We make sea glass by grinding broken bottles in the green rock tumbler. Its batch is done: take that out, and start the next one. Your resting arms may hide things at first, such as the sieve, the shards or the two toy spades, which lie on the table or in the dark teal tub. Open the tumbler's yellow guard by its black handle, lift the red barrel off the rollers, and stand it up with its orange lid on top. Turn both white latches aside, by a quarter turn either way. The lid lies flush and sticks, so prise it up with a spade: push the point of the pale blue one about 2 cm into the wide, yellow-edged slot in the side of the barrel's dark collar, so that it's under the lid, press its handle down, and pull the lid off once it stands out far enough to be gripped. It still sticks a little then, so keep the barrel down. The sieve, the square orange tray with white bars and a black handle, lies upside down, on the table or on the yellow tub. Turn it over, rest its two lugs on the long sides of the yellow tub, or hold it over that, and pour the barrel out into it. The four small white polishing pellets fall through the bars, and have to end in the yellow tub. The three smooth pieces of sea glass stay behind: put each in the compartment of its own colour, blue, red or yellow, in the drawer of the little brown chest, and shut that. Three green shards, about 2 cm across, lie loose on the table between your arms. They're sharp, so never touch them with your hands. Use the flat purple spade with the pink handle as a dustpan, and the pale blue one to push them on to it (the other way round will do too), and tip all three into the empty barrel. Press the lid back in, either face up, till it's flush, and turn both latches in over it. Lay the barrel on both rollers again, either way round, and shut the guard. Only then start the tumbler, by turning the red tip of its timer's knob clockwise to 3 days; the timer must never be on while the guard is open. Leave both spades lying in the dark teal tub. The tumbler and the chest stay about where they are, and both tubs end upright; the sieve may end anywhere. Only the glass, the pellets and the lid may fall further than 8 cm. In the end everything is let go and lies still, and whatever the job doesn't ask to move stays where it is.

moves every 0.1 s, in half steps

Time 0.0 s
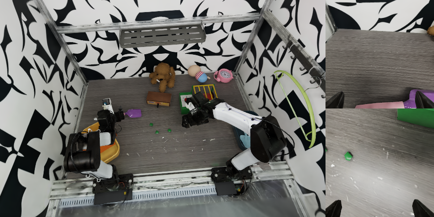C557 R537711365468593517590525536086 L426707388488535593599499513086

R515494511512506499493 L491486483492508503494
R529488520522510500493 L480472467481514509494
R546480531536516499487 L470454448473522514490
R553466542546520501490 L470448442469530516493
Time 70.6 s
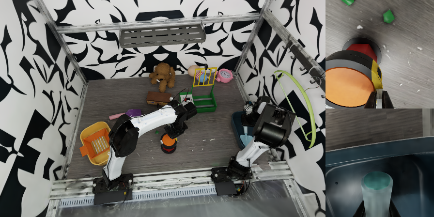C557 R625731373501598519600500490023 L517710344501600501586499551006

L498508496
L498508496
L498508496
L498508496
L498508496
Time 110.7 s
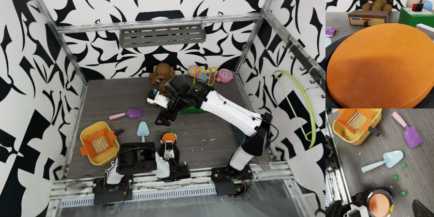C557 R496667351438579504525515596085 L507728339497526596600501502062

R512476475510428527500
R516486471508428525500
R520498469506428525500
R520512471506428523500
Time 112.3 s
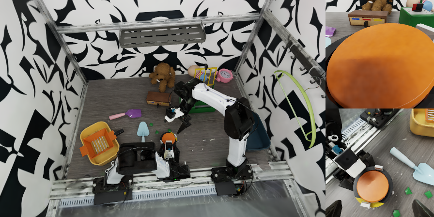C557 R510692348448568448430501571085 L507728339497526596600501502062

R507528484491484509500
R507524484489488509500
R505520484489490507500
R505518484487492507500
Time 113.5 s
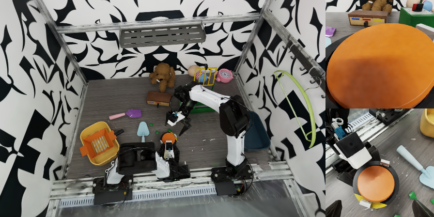C557 R511699347451566442423499563085 L507728339497526596600501502062

R501500488488500501500
R501498490492502501500
R500498494
R500498496
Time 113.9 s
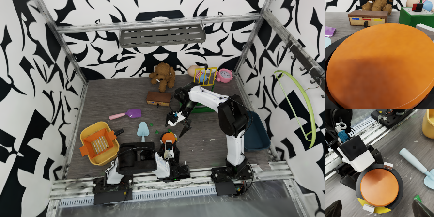C557 R512699346451563439423501564085 L507728339497526596600501502062

R500496500
R500496502
R500496502
R500496502
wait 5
R491512491
R481524485
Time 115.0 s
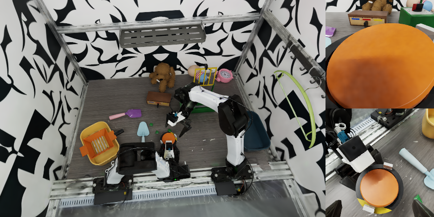C557 R512700346451562439424502564085 L507728339497526596600501502062

R481524485
R477524484506500504500
R475520486506500504500
R475520486506500506500
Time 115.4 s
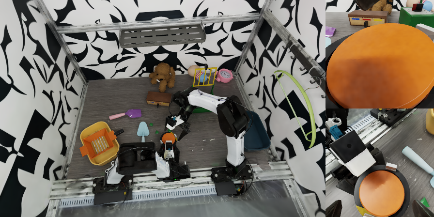C557 R510705343451563440424503565085 L507728339497526596600501502062

R475516490506500506500
R477514490506500506500
R478508492504500506500
R479508490504500506500
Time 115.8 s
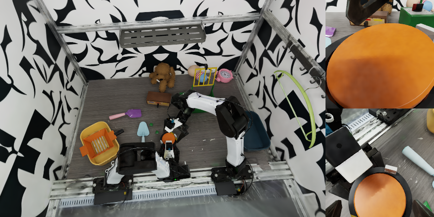C557 R508707342450563441425502566085 L507728339497526596600501502062

R481508491504500506500
R483510489
R485504491504498504500
R484498495504498504500
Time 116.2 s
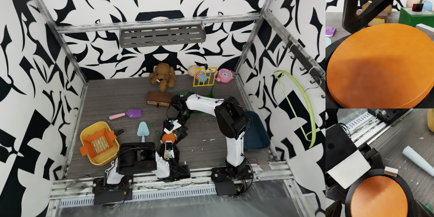C557 R507709341450563441425502566085 L507728339497526596600501502062

R486496497504498504500
R488496497504498504500
R490496497504498506500
R490496497504498506500
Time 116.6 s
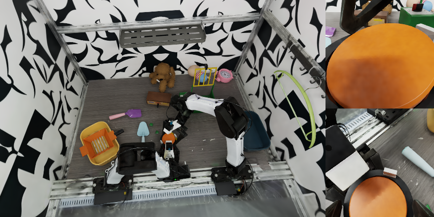C557 R507709341450563441425502566085 L507728339497526596600501502062

R492496497
R494496496
R498498496
hold
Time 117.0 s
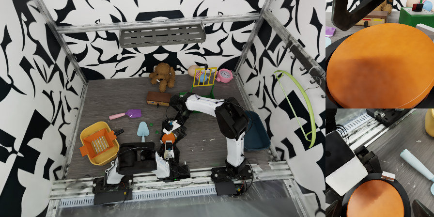C557 R506708340449563442424499565085 L507728339497526596600501502062

hold
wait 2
R500504500
R500504500
R500504500500500498492
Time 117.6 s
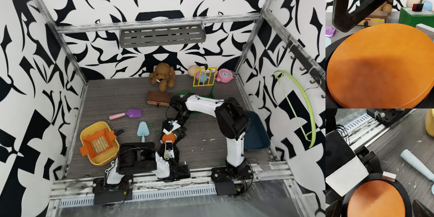C557 R506709340449563441424499565084 L507728339497526596600501502062

R500504502500500498492
R500502502500500500484
R500502502500500500484
R500502502500500500484
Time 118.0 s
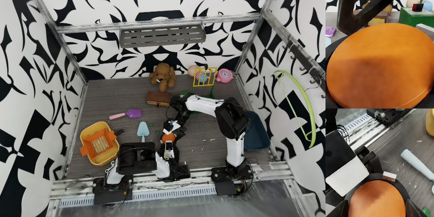C557 R506709340449563441424500566069 L507728339497526596600501502062

R500502502500500500484
R500504502500500500484
R495506508504500502484
R493506512508498503484
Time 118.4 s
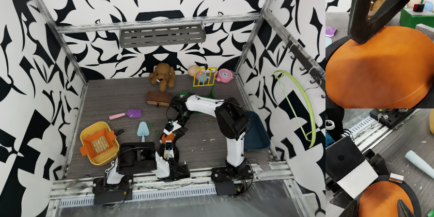C557 R507708338450562439425504566044 L507728339497526597600501503062

R493506514508498503484
R491506515510500505484 L504500496
R491508517510500505484 L506500496
R489508519512500505484 L508500495
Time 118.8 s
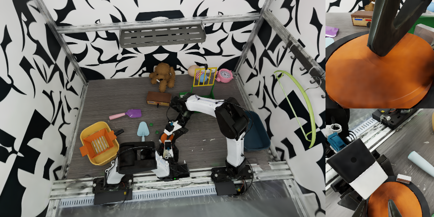C557 R508708337452561437424507565022 L506728340495526597600501504062

R486510521512500507485 L510500495
R484508525513500509487 L510500495
R499504508502500498491 L506500498
R508504499498500494494 L504500500
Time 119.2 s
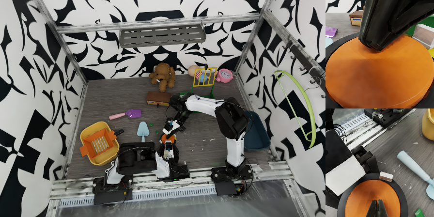C557 R504709341447563443424495565000 L507728339497526597600502503062

R511504493495500492500
R511502491493500491500
R511502491492500493500
R509502491492500493500
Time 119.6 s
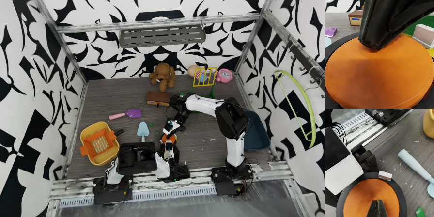C557 R505709341448564443424497565000 L507728338497526597600502502062

R507502490494500496500
R505502490494500496500
R507502492494500496500
R506502494
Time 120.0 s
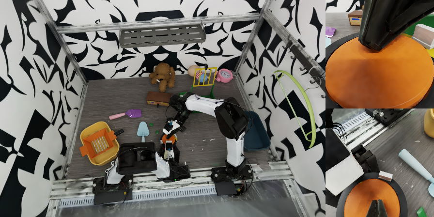C557 R505709341449564442424498565000 L507728338498526596600502502062

R504502494
R504502494
hold
hold
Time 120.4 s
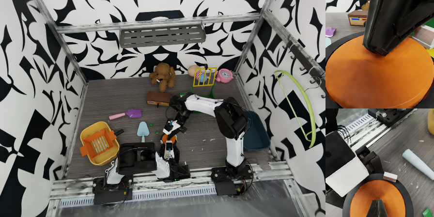C557 R506709340450563440424502565000 L507728338498526596600502502062

R496502504
R496502504
R496502504
R498502504
R498500504
R498502504
R496502502
R498502502
hold
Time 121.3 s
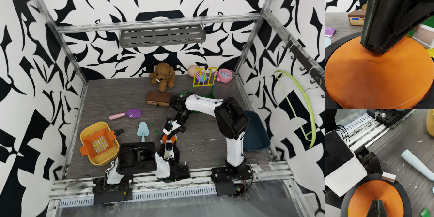C557 R506709340450563441424501565000 L507728338498526596600502502062

hold
hold
R511474515502502500514
R522446530502504498506
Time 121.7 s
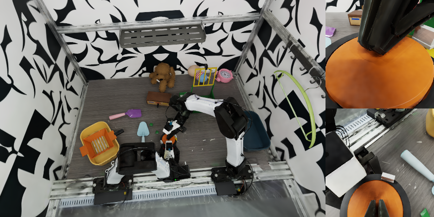C557 R506708341449563441424500565006 L507728338498526596600501502062

R511438545500518496505
R496434556496532494500
R481444547493542491508
R471446546493548489506
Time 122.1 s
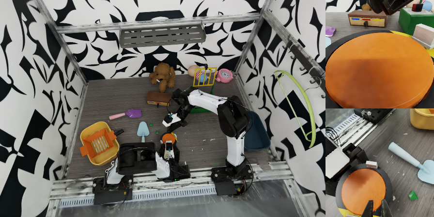C557 R506704349444565448435505576010 L507728338498526596600501502062

R463446545497552492508
R459444543498556494506
R459448537498558494508
R458456527496558494505
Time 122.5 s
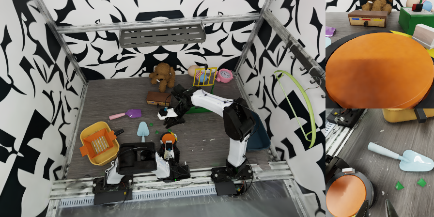C557 R502701355437568463457509590020 L507728338498526596600501502062

R456460521496556494506
R456462523496558496500
R456462521498558496506
R456460521500560496500
